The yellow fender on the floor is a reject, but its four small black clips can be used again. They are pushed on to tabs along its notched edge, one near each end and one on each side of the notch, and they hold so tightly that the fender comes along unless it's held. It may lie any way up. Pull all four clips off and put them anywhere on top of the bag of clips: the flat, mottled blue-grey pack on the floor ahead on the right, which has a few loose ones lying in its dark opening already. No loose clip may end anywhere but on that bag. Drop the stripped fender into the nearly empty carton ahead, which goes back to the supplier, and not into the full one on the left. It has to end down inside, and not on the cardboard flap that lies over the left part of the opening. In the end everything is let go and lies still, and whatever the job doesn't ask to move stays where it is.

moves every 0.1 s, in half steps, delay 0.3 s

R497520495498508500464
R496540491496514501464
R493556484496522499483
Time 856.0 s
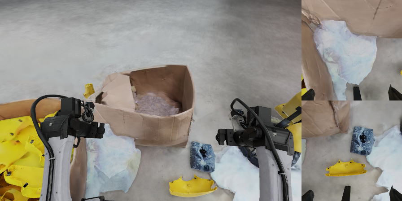C548 R587645325502589546600500494092 L435647335503588546600501493092

R490558480498528500500
R490562478498532498500
R494564478498536498500
R496566479496536497500
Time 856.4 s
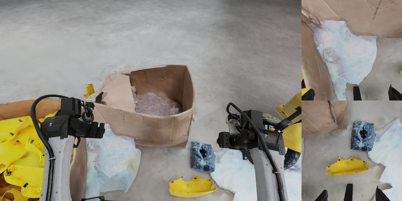C548 R586656323504591541599501487057 L435647335503588546600501493092

R496566479498536500500
R496564479498536498500
R496564479498538498500
R495564481500538498500
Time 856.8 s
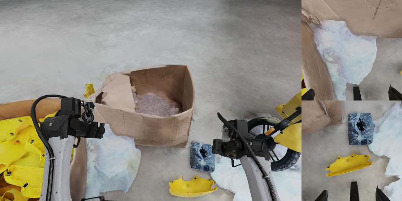C548 R584670320511593535596500472057 L435647335503588546600501493092

R497564481500538498500
R497564481501538496500
R497564481501536496500
R497566481501536496500
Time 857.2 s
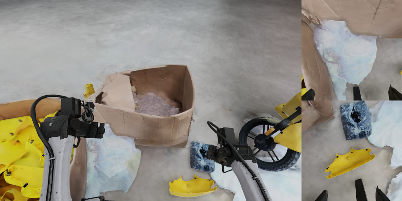C548 R582683316516594529590498457057 L435647335503588546600501493092

R497566483501536496500
R497568483501536496500
R497570483499536496500
R495572481499536496500
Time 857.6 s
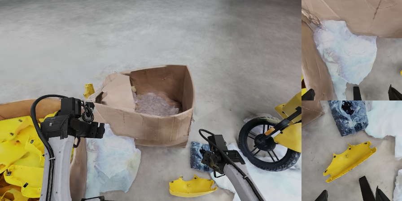C548 R580696312521595523582496443057 L435647335503588546600501493092

R495572481499536496500
R496572479499538496500
R496572479499538496500
R496572479499536496500
